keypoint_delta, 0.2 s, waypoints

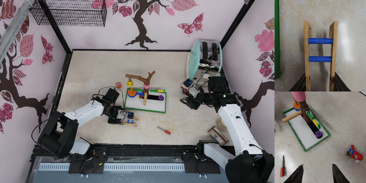R 255 738 378, -51 74 43, 65 1 76, 51. L -83 883 302, 45 89 -5, -16 2 -99, 43. Camera 918, 0 87 49, 100 0 0

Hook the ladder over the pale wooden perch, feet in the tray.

R500500500497501497503500504 L499480522554467530540470446
